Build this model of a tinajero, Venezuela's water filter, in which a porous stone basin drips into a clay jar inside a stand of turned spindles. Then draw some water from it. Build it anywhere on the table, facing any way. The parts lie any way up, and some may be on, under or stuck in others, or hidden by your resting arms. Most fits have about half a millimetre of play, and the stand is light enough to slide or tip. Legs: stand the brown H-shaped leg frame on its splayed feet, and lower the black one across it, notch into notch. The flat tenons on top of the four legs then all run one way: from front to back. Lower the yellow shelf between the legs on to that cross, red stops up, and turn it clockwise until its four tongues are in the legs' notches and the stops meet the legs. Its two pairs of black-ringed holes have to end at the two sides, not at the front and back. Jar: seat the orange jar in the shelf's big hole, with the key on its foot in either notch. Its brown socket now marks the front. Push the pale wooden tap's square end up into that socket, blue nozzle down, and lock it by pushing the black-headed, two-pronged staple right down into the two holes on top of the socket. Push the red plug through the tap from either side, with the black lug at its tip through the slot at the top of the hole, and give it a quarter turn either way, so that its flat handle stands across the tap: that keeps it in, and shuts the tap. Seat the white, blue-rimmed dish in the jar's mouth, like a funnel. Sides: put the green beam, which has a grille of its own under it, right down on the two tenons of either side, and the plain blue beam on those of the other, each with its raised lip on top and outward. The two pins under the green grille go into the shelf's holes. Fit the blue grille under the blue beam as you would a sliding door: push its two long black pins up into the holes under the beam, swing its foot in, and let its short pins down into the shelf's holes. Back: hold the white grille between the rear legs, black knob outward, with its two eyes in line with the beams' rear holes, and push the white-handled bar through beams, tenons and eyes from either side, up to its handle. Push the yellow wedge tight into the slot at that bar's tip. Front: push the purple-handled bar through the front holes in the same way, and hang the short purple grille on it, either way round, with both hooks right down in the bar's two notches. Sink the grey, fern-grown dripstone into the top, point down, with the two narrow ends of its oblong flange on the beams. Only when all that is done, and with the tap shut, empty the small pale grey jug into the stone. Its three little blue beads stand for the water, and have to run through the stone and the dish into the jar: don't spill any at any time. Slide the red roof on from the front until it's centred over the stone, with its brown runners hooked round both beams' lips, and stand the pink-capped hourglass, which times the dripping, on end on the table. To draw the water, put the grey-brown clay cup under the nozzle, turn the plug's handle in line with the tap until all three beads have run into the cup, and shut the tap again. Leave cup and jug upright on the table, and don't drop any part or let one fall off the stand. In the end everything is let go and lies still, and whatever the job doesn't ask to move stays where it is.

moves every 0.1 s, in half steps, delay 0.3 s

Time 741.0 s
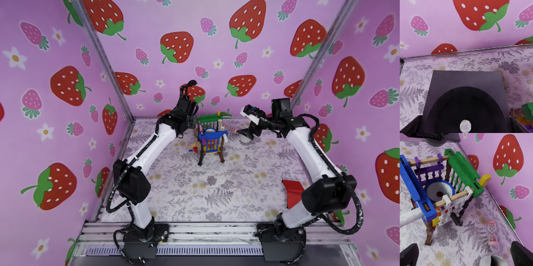C550 R553644391430551550544476587094 L481647404489559580598519499084

R512556514482500521500 L531402461537478483490
R509548514485500517500 L521408468532482484490
R494544511488498513500 L527416473533482479490
R480544507491496513500 L533426479534480478490
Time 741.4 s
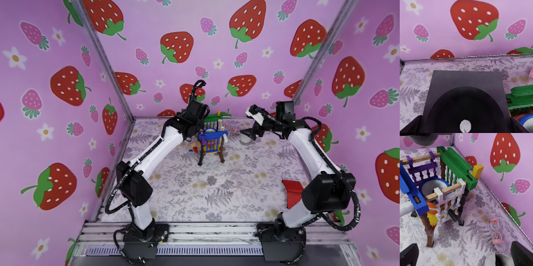C550 R556648393427547549548484586094 L490641399487552584599516505084

R477544508490496510500 L533436482533480479490
R482540507488496509500 L546456489529484481490
R485530504491496506500 L546474499523486482490
R484526501491494506500 L534484510518486486490
